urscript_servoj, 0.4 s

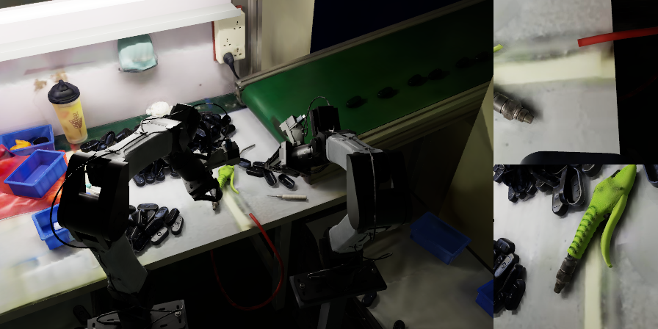R joints -6 63 37 -26 -44 11, 279 -144 140, 51 64 -57, 18 -73 -65, 17. L joints -32 80 62 -51 20 47, 231 16 141, 10 -46 -88, -99 -14 -4, 56. Camera -576 127 935, 73 -18 -66, -24 -97 0
servoj([-0.1050, 1.1076, 0.6413, -0.4473, -0.7654, 0.1943]) # right
rq_move(208) # right
servoj([-0.5615, 1.4045, 1.0903, -0.8984, 0.3475, 0.8117]) # left
rq_move(100) # left

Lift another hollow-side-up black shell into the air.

servoj([-0.0730, 1.0943, 0.6584, -0.4809, -0.4494, -0.0158]) # right
servoj([-0.6892, 1.6322, 1.3040, -1.1353, 0.0905, 0.8758]) # left
rq_move(110) # left
